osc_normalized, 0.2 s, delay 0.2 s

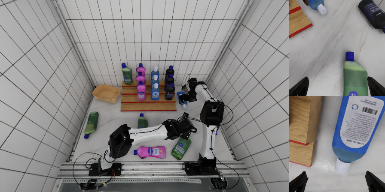R 492 -297 80, 16 12 -98, 24 -97 -9, 92. L 217 -189 154, 52 -44 -74, -58 -81 8, 90. Camera -120 54 889, 64 0 -76, 0 -100 -1

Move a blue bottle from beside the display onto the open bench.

[0.046, -0.015, -0.011, 0.000, -0.018, -0.064, -1.00, -0.077, -0.039, -0.004, 0.017, 0.070, -0.027, -0.99]
